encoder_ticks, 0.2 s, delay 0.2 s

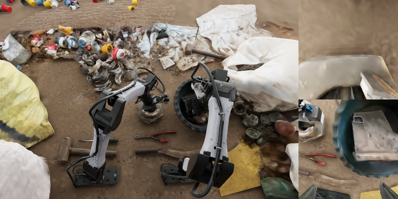R joints -19 73 83 -83 -10 -29, 239 -258 245, 32 8 -94, 22 -98 -1, 91. L joints -33 125 96 -52 21 53, 349 -78 41, -7 -37 -93, -100 -4 9, 18. Camera -145 -21 901, 55 -3 -83, -3 -100 2
1836,2879,2988,1101,1938,1719,91,1678,3474,3137,1451,2283,2650,18

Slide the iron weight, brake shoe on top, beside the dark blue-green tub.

1836,2879,2988,1101,1938,1719,92,1659,3472,3164,1452,2338,2671,0
